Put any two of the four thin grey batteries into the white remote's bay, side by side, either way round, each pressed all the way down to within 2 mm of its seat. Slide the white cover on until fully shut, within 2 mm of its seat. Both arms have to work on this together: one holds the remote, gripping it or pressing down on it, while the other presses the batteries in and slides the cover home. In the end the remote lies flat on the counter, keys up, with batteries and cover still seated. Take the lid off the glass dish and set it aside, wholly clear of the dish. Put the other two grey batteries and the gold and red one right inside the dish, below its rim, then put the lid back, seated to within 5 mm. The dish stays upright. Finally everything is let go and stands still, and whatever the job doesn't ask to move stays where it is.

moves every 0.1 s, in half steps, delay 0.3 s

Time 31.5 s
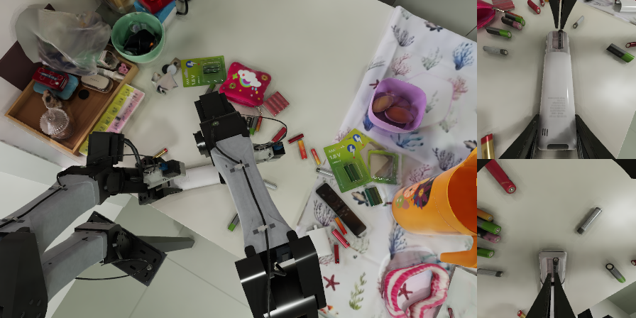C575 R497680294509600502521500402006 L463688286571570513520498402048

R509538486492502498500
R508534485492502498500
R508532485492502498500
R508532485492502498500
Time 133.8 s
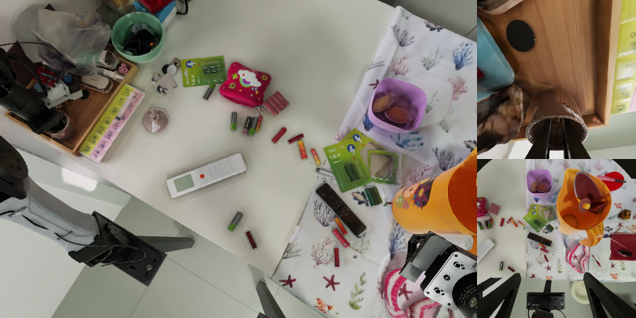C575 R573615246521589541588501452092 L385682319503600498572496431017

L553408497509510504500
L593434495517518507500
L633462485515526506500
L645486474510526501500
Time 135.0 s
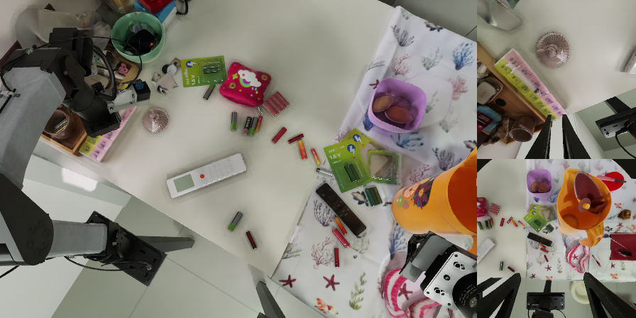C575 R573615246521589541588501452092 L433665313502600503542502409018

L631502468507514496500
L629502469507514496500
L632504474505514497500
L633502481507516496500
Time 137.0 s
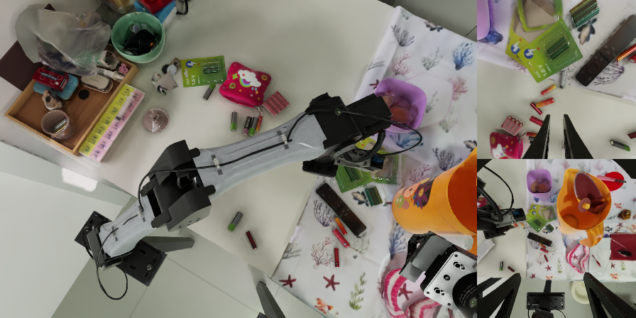C575 R573615246521589541588501452092 L551671294520598505474510404020

L494524494
L497516495
L496514493
L496516493
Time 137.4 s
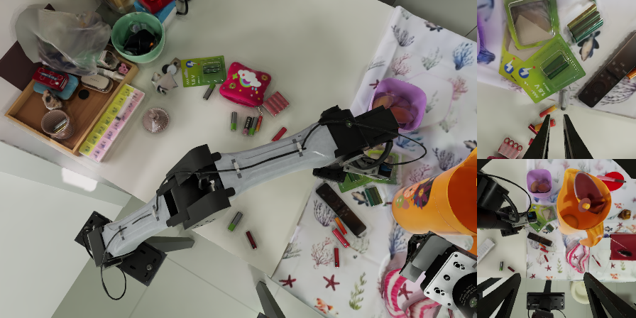C575 R573615246521589541588501452092 L554677294521598504471511405020

L497514495
L500508496
L500504496
L500504496
L500504496
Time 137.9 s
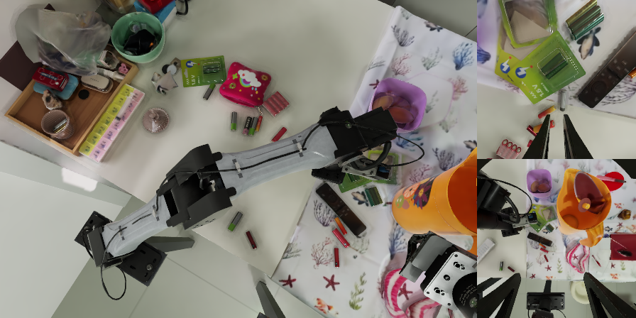C575 R573615246521589541588501452092 L553678294520598504470510405020

hold
hold
hold
hold
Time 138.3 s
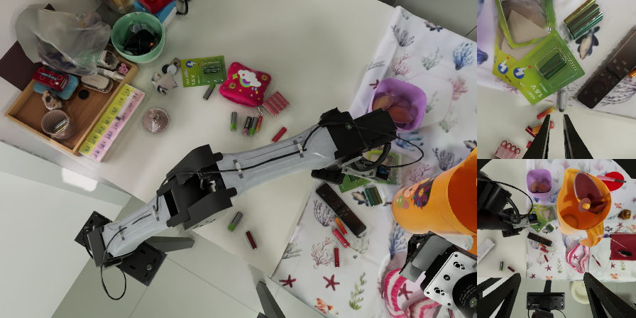C575 R573615246521589541588501452092 L553678293520598504470510405020

L499524494496500500500
L499550485494502501500
L493548483493502504500
L495530487
L500514496
L502510499
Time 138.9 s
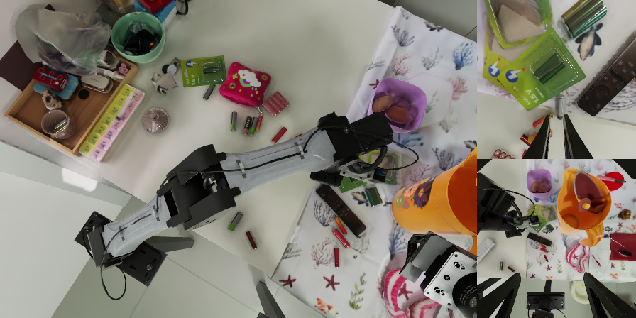C575 R573615246521589541588501452092 L553684292520598502469508405020

L500514500
L498516501
L498512501
L497508499
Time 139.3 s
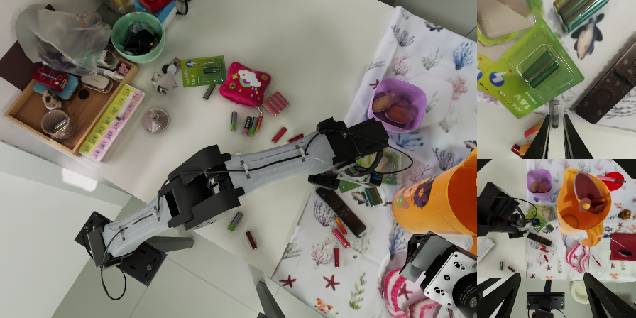C575 R573615246521589541588501452092 L553687291520598501469507405020

hold
hold
hold
L500500500500500500480
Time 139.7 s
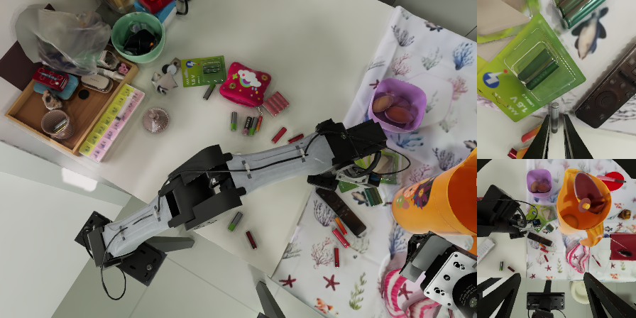C575 R573615246521589541588501452092 L553688291519598501469507405020

L500498500500500500480
L498498501500500500492
L500498500500500500492
L501484502500500500492
L503470501
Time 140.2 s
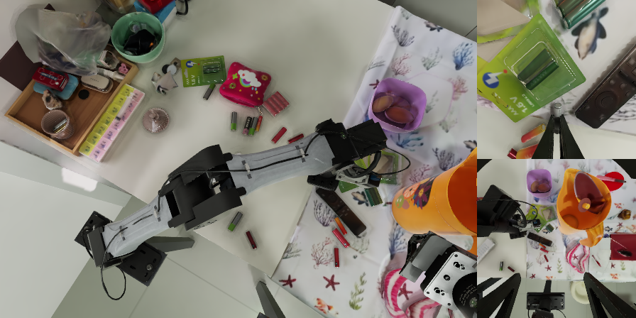C575 R573615246521589541588501452092 L553688291519598501469507405009

L504432503
L512396505
L493382513504494491492
L471386518504490491492
L421412522504482495492
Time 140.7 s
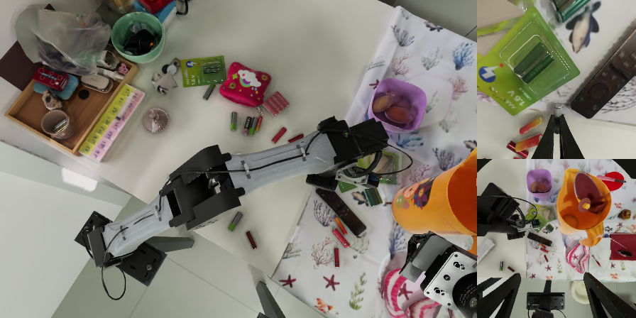C575 R573615246521589541588501452092 L551682290515599499469503405009

L389418530505474493492
L369426543507468492492
L362436547508466493492
L363448545507466496492
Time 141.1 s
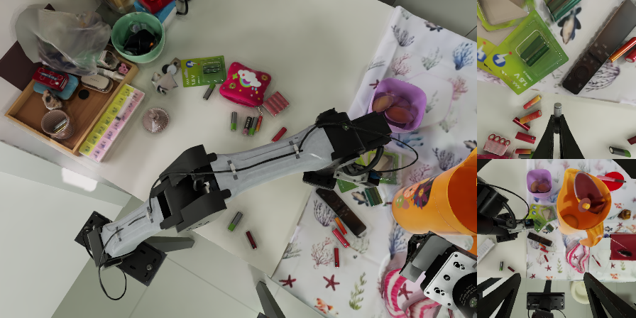C575 R573615246521589541588501452092 L544676289513599498471502404009

L363454540508466498492
L365456541508466498492
L365456541511466499492
L365458541511468499492
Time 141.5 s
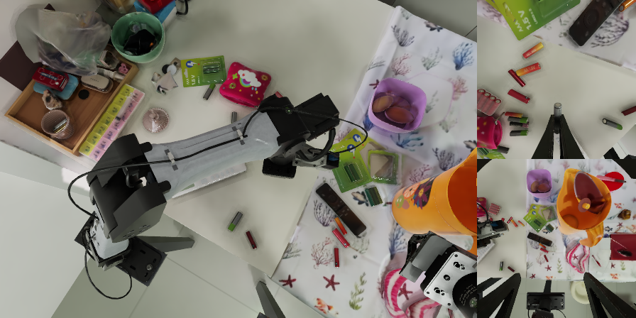C575 R573615246521589541588501452092 L518671294512599500488501401009

L363462540509468500492
L363464540508470498492
L362466538509472500492
L360468535507474501492
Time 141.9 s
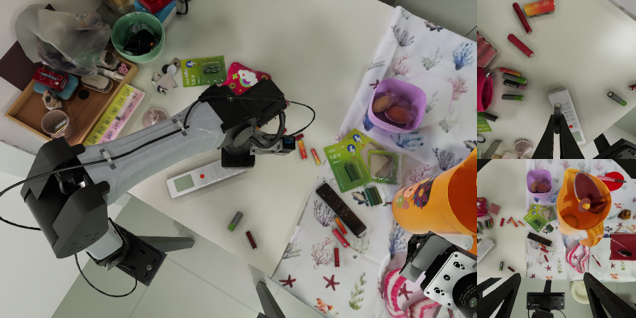C575 R573615246521589541588501452092 L496669299510600502506501400009

L360470530505476502492
L359472529505476502492
L361474525505478502492
L363474524505480502492
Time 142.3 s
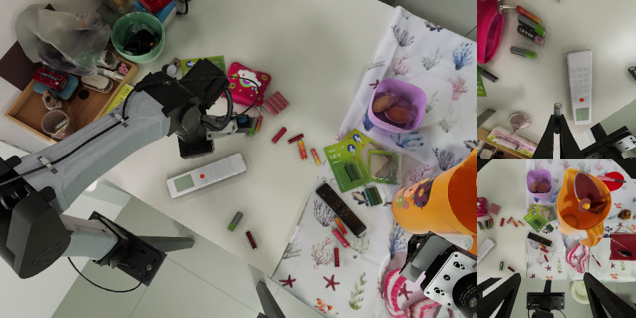C575 R573615246521589541588501452092 L476667304509600503522501402009

L362476522504480503492
L364476521503482501492
L364476521503482501492
L366474522504482500492
